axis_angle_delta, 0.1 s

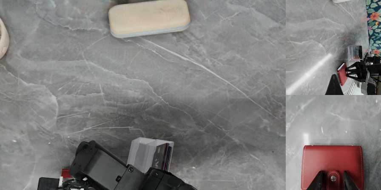R 227 102 31, 7 55 -83, 99 -14 0, 37. L 415 255 126, 5 -79 -62, -33 -60 73, 0. Camera 156 1 752, 34 -2 -94, -6 -100 0

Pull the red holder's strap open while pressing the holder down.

right gripper: 3.0
left rotation: -0.63 0.77 0.08 0.1
